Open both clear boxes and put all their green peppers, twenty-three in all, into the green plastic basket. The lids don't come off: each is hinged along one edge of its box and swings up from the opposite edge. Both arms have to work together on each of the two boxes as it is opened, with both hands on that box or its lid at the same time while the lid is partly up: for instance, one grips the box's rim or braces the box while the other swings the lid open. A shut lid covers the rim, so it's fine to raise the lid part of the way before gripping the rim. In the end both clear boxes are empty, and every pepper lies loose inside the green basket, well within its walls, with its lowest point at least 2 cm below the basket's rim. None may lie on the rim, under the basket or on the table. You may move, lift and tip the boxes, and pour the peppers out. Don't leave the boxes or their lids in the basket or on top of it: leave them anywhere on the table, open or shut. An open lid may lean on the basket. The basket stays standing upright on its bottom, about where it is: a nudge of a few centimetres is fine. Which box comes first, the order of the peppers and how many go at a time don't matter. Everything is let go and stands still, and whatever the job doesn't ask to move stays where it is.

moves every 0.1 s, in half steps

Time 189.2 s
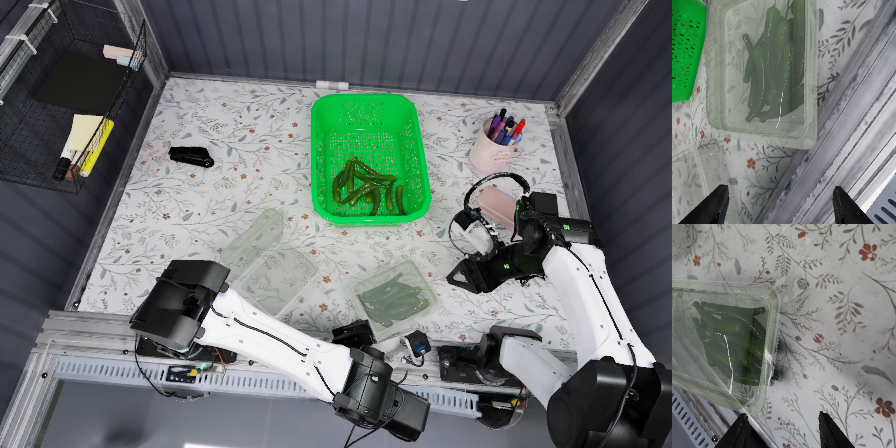C561 R562688323450585513576536554041 L516689292517579559537551422065

R492494505505500506500 L505504510
R492494499503500506500 L503504510
R492494497501500506500 L503504510
R492496497501500506500 L503504508
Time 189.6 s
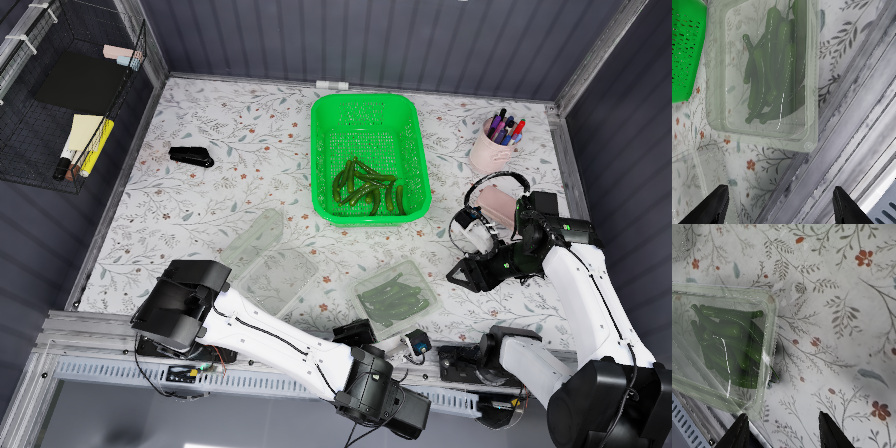C561 R561687324449585515575535555041 L516689292517579559538550422065

R492496497501500506500 L503502506
R494496497
R496496498
hold
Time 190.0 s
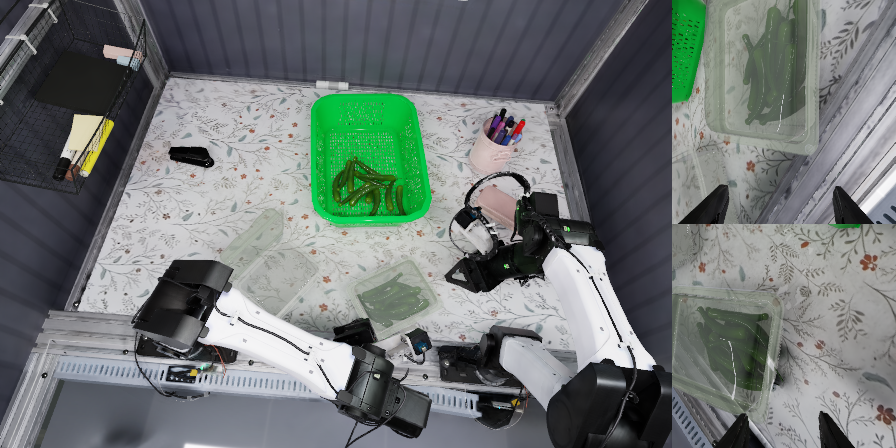C561 R561687324448584515575537556041 L516689293516579559538551423065

hold
hold
hold
R494516499 L506516501
